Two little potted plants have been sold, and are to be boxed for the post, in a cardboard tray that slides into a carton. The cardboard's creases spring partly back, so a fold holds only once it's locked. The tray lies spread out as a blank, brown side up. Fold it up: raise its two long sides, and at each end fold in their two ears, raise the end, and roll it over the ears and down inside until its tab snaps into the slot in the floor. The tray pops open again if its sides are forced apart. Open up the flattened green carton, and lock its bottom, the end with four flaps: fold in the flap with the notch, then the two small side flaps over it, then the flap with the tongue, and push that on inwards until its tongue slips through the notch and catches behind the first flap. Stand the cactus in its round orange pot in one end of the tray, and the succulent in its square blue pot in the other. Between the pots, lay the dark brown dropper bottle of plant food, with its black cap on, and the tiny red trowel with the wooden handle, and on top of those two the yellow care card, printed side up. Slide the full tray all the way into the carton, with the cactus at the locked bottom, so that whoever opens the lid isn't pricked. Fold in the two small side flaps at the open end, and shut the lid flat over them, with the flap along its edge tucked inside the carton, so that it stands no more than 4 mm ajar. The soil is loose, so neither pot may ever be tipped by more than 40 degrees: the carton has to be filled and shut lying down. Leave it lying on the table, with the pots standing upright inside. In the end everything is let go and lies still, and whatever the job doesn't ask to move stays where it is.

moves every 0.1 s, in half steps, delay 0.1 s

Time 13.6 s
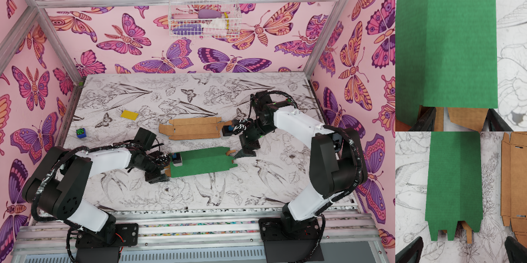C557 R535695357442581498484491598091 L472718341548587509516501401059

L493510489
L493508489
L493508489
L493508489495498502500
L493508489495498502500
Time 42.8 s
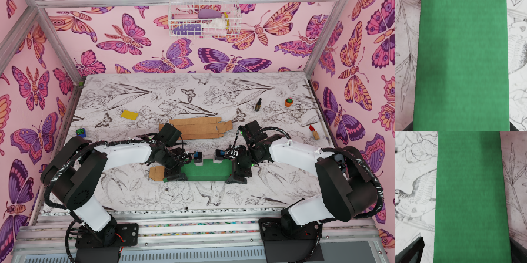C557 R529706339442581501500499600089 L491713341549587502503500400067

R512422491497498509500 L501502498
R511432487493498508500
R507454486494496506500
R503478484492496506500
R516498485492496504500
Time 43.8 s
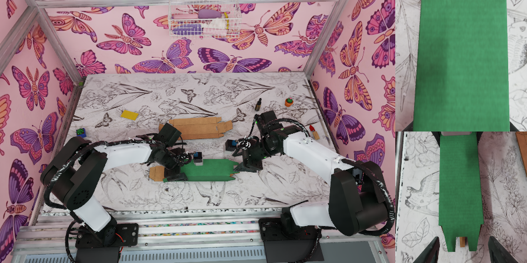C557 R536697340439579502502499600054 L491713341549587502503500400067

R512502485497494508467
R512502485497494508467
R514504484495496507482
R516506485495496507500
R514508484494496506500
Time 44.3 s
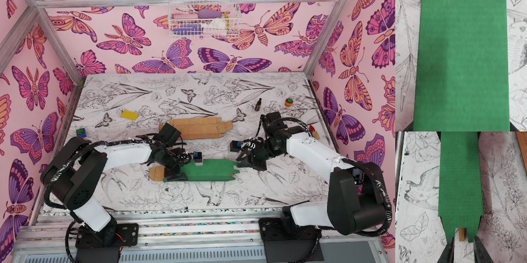C557 R539697340437578502501498600021 L491713341550587502503500400067

R510506484494496506500
R504504482494496506500
R500504481494498506500
R500504483492498506500
R499502485492498504500
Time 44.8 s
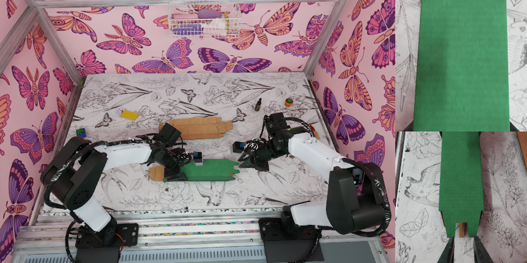C557 R541698340437577502500497600020 L491713341550587502503500400067

R500498487494498504500
R500500489494500504500
R501500492
R500502494
R499502496
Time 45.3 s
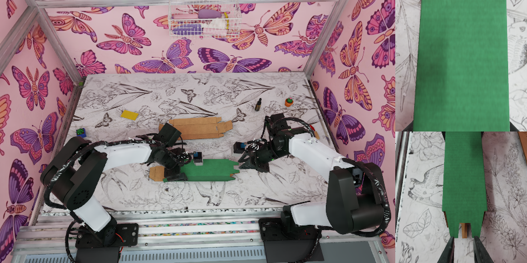C557 R541698339435576501500499600020 L491713341550587502503500400067

hold
hold
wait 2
R496518505
R495534509500498500500
R492546510
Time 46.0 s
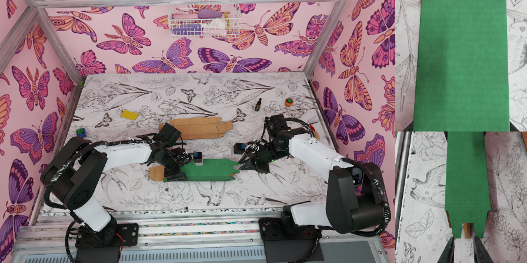C557 R541700338435576499500501600020 L491713341550587502503500400067

R489544513
R484530515508500501500
R479520516508500501500
R479516516508500501500
R480518514506502500500
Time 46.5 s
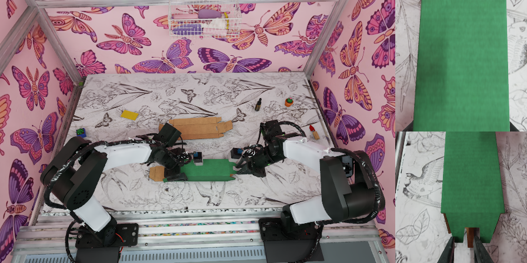C557 R540707337435576497499503600020 L491713341550587502503500400067

R487514512
R485508514
R483506513
R483506511
R483508511
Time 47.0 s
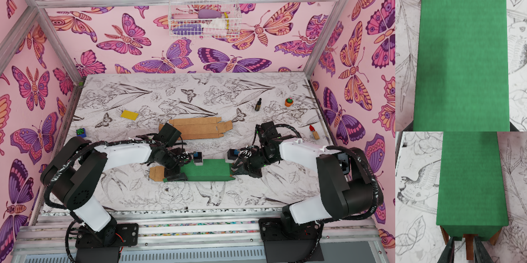C557 R536709338434575498498501600020 L491713341550587502503500400067

R483508511
R483506511
R488506510
R493504513
R496504511
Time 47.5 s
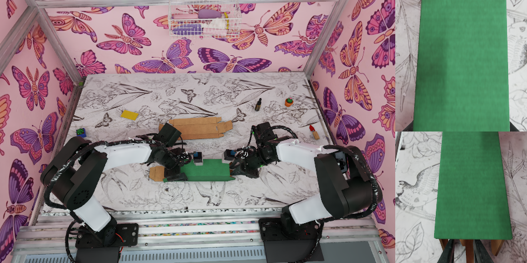C557 R534710338434575498498501600020 L491713341550587502503500400067

R496504511
R496502511
R496502511
R499502510
R499500510
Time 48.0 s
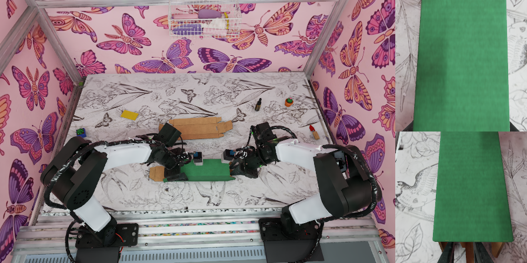C557 R534710338435576498499502600020 L491713341550587502503500400067

R499498508
R501498504
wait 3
R519500500
R540502500
R556502497
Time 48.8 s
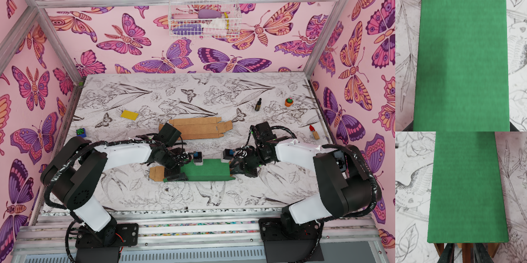C557 R535710340435576500500499600020 L491713341550587502504500400067

R563502491
R538500482497492503500
R516498480497490503500
R500498481496490505521
R495500483496492505521
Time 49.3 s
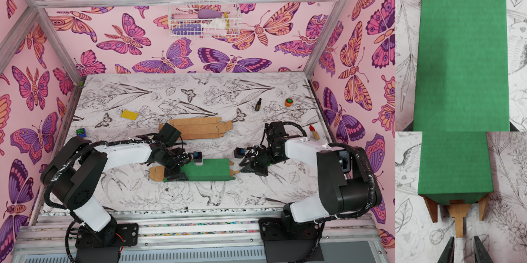C557 R544711341437577503502497600025 L491713341550587502504500400067

R496502486494496504534
R496504488494496504523
R496506488496496505534
R496506488496496505522
R481508489496496505512
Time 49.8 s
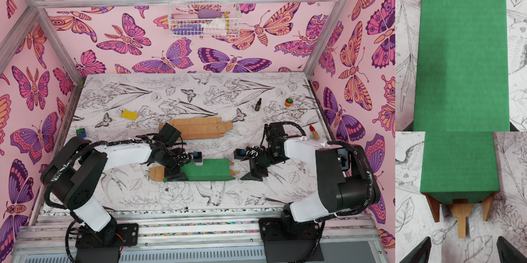C557 R544712341437577502501499600079 L491713341550587502504500400067

R469510487496498505500
R469508487496498505500
R474508491494502504500
R479506494495504502500
R479508493495502502500
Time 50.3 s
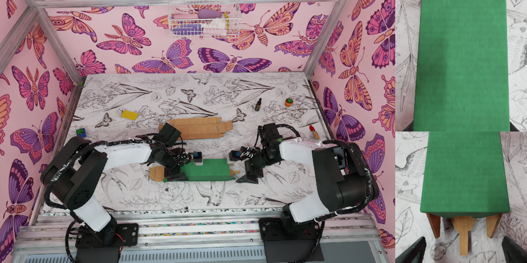C557 R539713340436577501498498600085 L491713341550587502504500400067

R482508491
R489510494
R496508494
R501508492
R503506491496502499460
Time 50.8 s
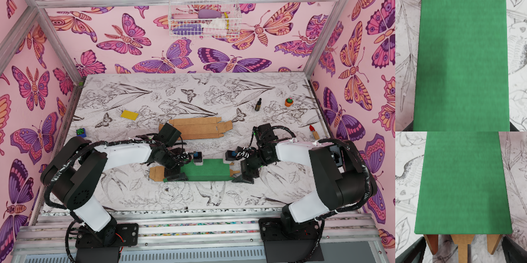C557 R536714340435576501499498600085 L491713341550587502504500400067

R503506491496502499460
R503506491496500499463
R500502494498500499484
R499502496497500501491
R499500496
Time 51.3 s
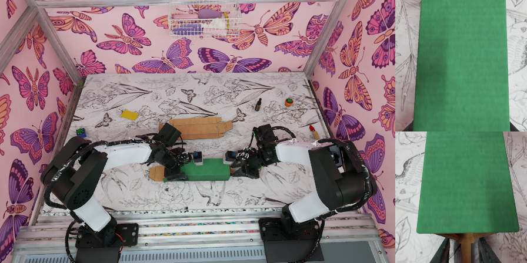C557 R536715340435576500500499600031 L491713341550587502504500400067

R499500496
R499500496
R493500495
R487500495
R482500496
R484500497
R490500499
R494498500
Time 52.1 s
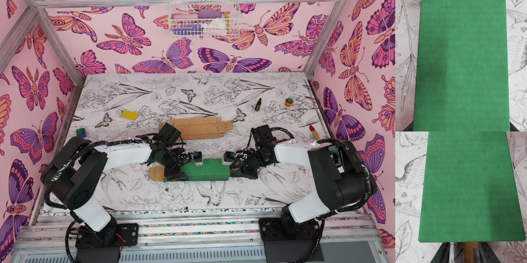C557 R535715339436576500500500600030 L491713341550587502504500400067

R494498500
R494498500
R494498500
R494498500
R496498501
R496498501
R497498501
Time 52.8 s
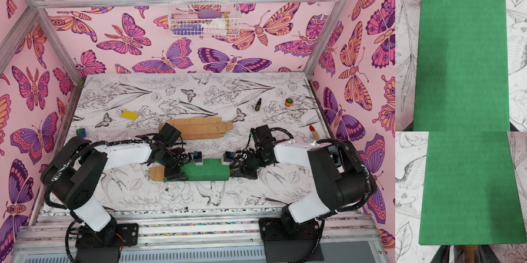C557 R535715339436576500500500600030 L491713341550587502504500400067

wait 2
R497498501
R497498501
R497498501
R497498501
hold
R504490501
R512484502
R518478502
R523472502
R535476504503500503500
R545484505504500506500
R554494502502500507500
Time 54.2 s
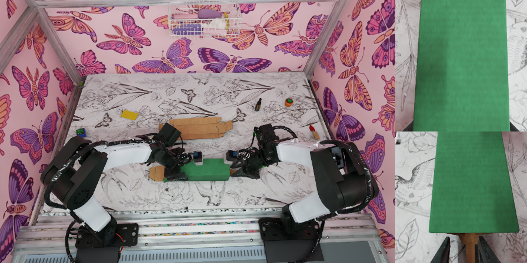C557 R536713339433574498499501600030 L491713341550587502504500400067

R552500497501498509500
R539502493501496504500
R521510488
R510516489
R508518490
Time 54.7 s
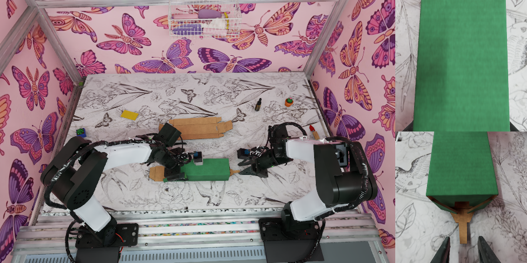C557 R543712341427569501500498600030 L491713341550587502504500400067

R510522491496500494500
R509522493498500495500
R506522494498500495500
R506524494498500495500
R506524494498502493500
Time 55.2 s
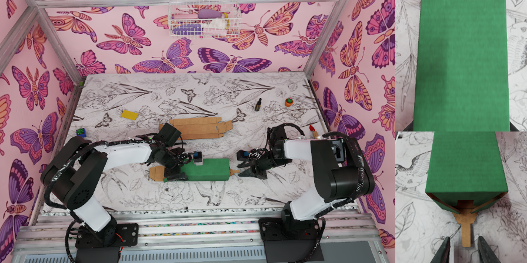C557 R542715340427568500499499600030 L491713341550587502504500400067

R508524494498502493500
R508518494498502493500
R510514497496504492500
R512512496496504492500
R513512494494504492500
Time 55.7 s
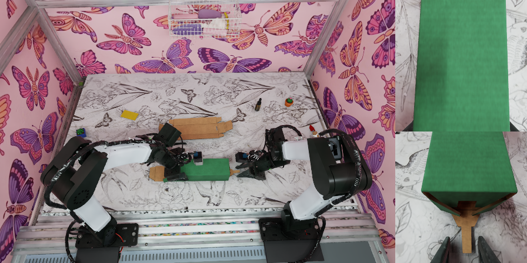C557 R541717340427568500498498600030 L491713341550587502504500400067

R513512492494504492500
R513512492494504494500
R513510494494504492500
R512508496496504492500
R510506497498502495500
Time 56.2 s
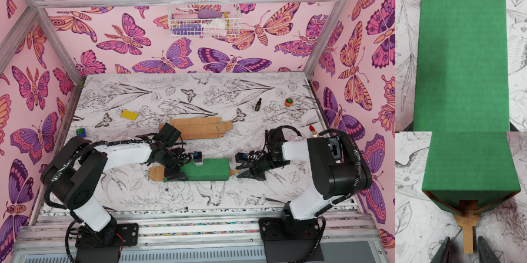C557 R541717340427568500498498600030 L491713341550587502504500400067

R507504498
R505504498
R505502498
R504502499
R504502499
hold
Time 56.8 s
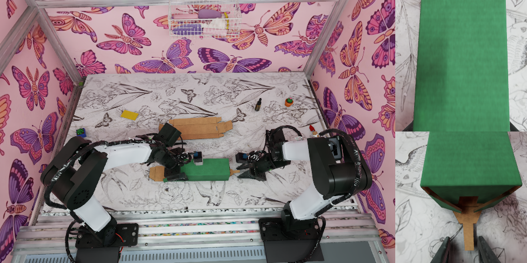C557 R542717339428569500499499600030 L491713341550587502504500400067

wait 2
R501504504
R501504509
R501504509
R501504509
R501504509503500497477
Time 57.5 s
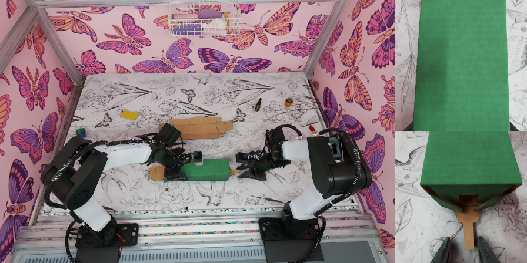C557 R542718339428569499499501600030 L491713341550587502504500400067

R501504509503500499477
R499504508503500499489
R500504506
R500504506
R500504506
R500504506
R500504506
R498498506502500482500
R498492506501500467500
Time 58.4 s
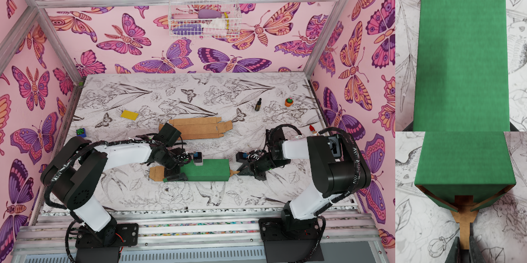C557 R542718340428569499499501600010 L491713341550587501503500400067

R497486508502502452500
R498486506502504446500
R496486505501504445500
R496486505502504446500
R494488504502506446500
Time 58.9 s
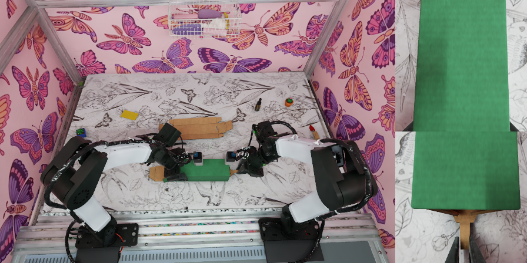C557 R542714340451587497497502600010 L491713341550587501503500400067

R494488504502506446500
R496492505503506463500
R501498504503506480500
R501502504503506492500
R499502504501504496500
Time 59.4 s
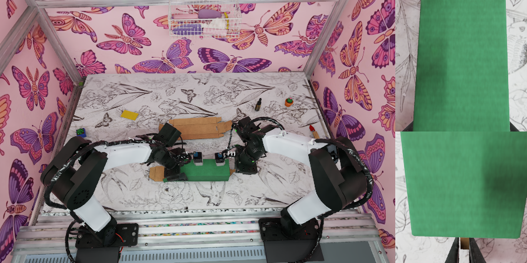C557 R540712340474597497497502600010 L491713341550587501503500400067

R499502504503504497500
R498502506503504497500
R501502504
R501502504
R501502504
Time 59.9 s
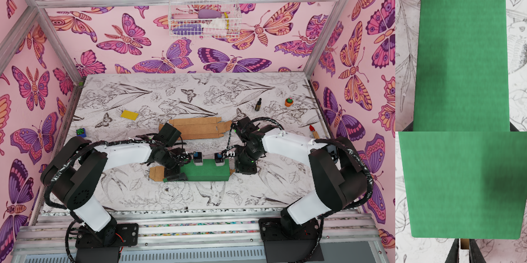C557 R540712340476597498498502600010 L491713341550587501503500400067

R501502504
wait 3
R499502504503502499515
R501502504501502498515
R496500501499502502510
R490494499500498506500
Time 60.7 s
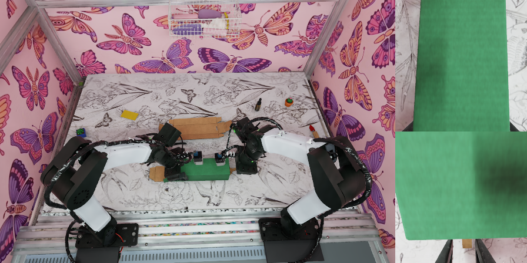C557 R542713341480598499500501600024 L491713341550587502505500400067

R488492498499498508500
R488492498499498508500
R499490497500498523500
R511488498501498539500
R522486497502496547500
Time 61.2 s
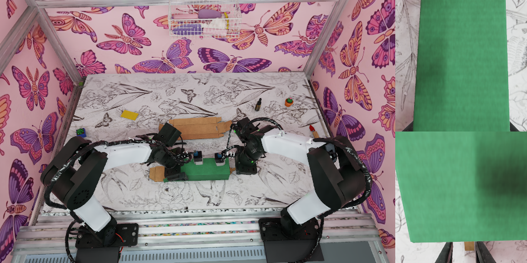C557 R542713340476597499501502600024 L491713341550587502505500400067

R522482499505494553500
R513480498506488555500
R512480496507488558500
R499486496507486558500
R487494495508486556500
